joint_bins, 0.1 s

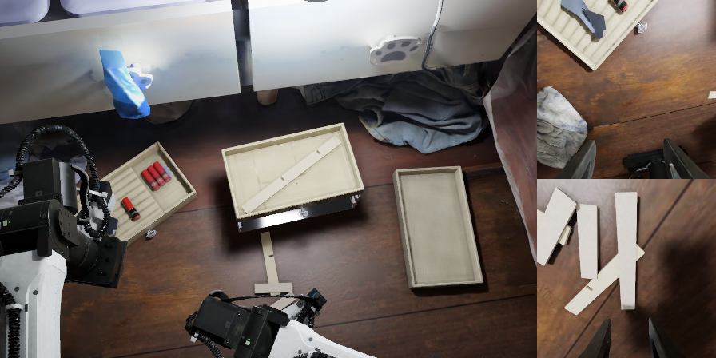R joints 60 105 70 -57 0 117, 159 25 53, -1 -2 -100, -84 -55 2, 35. L joints 3 98 92 -84 0 18, 306 265 180, -1 0 -100, -26 -97 0, 60. Camera 143 26 967, 32 -5 -95, -14 -99 0

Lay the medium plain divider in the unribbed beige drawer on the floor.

128 130 125 133 128 128 95 128 128 128 128 128 128 164
